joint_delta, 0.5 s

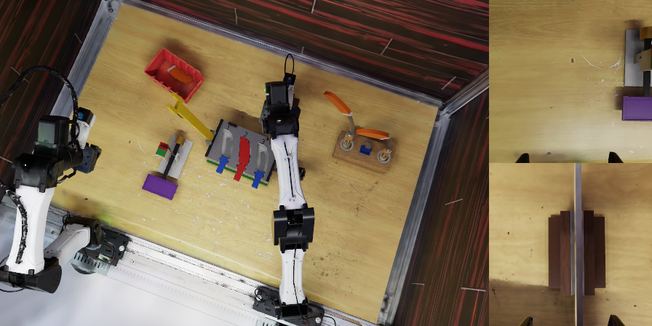R joints 24 134 127 -57 9 19, 520 -97 134, 46 4 -89, 6 -100 -2, 48. L joints 10 62 76 -80 5 10, 215 333 263, 41 0 -91, 0 -100 0, 50. Camera 69 -144 1469, 20 7 -98, 33 -94 0

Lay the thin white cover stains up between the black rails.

R498527506510511493501
